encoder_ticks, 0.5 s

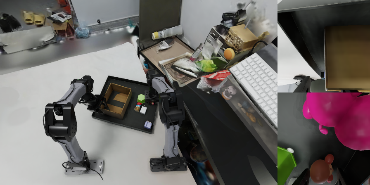R joints 9 121 90 -60 1 13, 385 -167 23, -4 -1 -100, -7 -100 1, 47. L joints -3 108 79 -69 29 -69, 309 138 82, -15 -46 -88, 93 -37 3, 49. Camera -85 -50 945, 51 -3 -86, -3 -100 2
2153,3430,3072,1368,2055,2194,47,2014,3275,2944,1267,2373,1265,49

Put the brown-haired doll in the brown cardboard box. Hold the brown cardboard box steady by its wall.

2153,3434,3069,1390,2055,2196,4,2014,3282,2932,1279,2360,1270,7
